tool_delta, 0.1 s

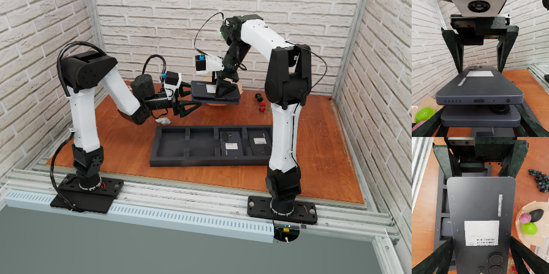R 37 457 913, -40 90 17, -12 -23 97, 78. L -31 491 912, 99 -10 9, 11 23 -97, 78. Camera 701, 0 59 81, 100 0 0

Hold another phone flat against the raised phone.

R496501511499499501459 L500500500500500500459
